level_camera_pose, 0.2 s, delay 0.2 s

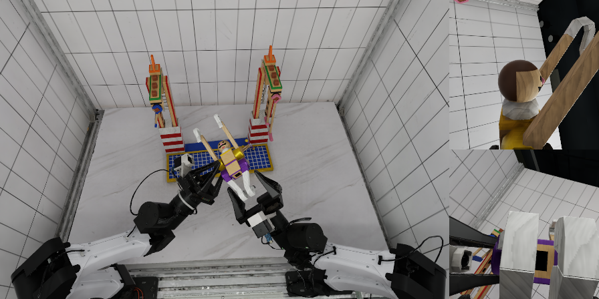R 48 581 285, -61 -55 57, 78 -54 32, 79. L -14 566 322, 69 -49 54, -49 -86 -15, 26. Camera 933, 0 83 55, 100 0 0
R512645321439445557578446532079 L497641330569451554451414485026

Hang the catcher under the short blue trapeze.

R511642323445440558583456533080 L496641330569451554451414485000
